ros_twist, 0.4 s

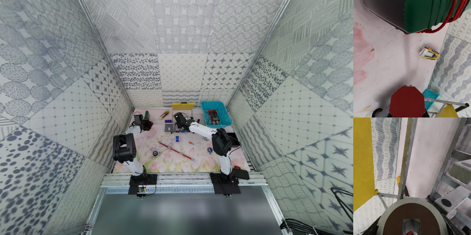R 460 26 150, 77 11 -63, -60 -20 -78, 63. L 454 296 101, 66 -35 -67, 71 0 70, 18. Camera -113 57 887, 63 -1 -77, -1 -100 0

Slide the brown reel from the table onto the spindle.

right_twist: {linear: {x: 0.000, y: 0.000, z: -0.002}, angular: {x: -0.01, y: 0.00, z: 0.00}}
right_gripper: {position: 0.022}
left_twist: {linear: {x: 0.000, y: 0.000, z: 0.000}, angular: {x: 0.00, y: 0.00, z: 0.00}}
left_gripper: {position: 0.004}
